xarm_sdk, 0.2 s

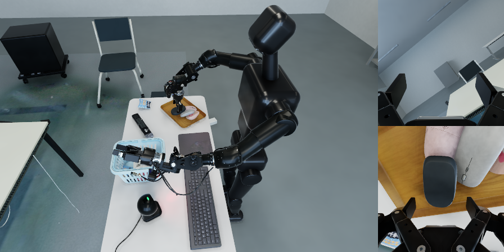R 447 -356 60, 14 -12 -98, -29 94 -15, 87. L 687 278 390, 94 -8 34, 15 -79 -60, 87. Camera 409 851 1079, -3 -71 -71, -100 5 0
right.set_servo_cartesian([447.1, -356.1, 60.4, -171.1, 5.6, -162.1])
right.set_gripper_position(850)
left.set_servo_cartesian([687.1, 277.6, 389.5, -60.5, -46.8, -117.2])
left.set_gripper_position(850)

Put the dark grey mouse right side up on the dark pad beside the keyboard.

right.set_servo_cartesian([450.2, -360.1, 36.4, -170.6, 5.5, -162.5])
